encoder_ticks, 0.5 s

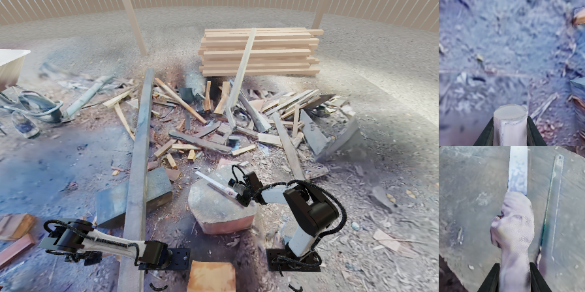R joints 29 100 39 1 -15 -26, 289 -60 283, 30 46 -84, 85 -52 2, 30. L joints 83 149 70 9 -6 -22, 34 703 93, -6 35 -94, 96 28 4, 29. Camera -107 22 1157, 66 2 -75, 1 -100 -2
2382,3181,2492,2054,1881,1756,30,2997,3742,2844,2145,1984,1794,29

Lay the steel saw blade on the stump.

2268,3224,2473,2017,1797,1592,0,2993,3717,2834,2165,1949,1804,0
